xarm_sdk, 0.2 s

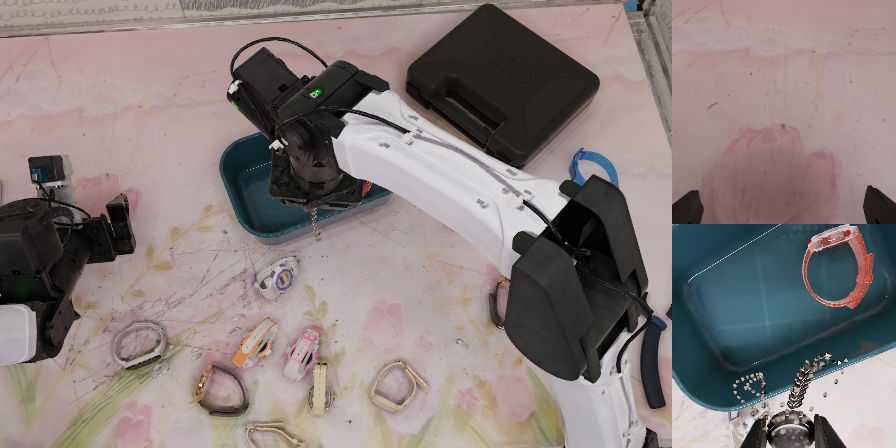R 343 -9 135, 23 5 -97, -11 -99 -8, 25. L 380 304 61, 86 2 -52, 3 -100 1, 89. Camera -20 -24 813, 42 -1 -91, -6 -100 -2
right.set_servo_cartesian([343.1, -8.8, 134.9, -175.3, -12.6, -7.6])
right.set_gripper_position(239)
left.set_servo_cartesian([380.4, 304.1, 60.9, 179.3, -58.8, 2.2])
left.set_gripper_position(850)

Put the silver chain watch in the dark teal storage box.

right.set_servo_cartesian([387.2, 38.8, 122.5, -174.1, -15.2, 3.1])
right.set_gripper_position(211)
